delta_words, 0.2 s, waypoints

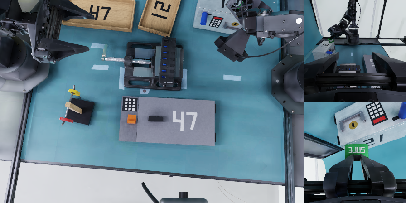R 285 625 394, 20 75 64, -84 -20 50, 11. L -143 493 257, 100 2 -9, -9 -2 -100, 70. Camera 790, 1 98 20, 100 -1 0

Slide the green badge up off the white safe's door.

R up 11 away 18 tipnear 10 cw 11 tipleft 14 close 11 L right 0 tipaway 0
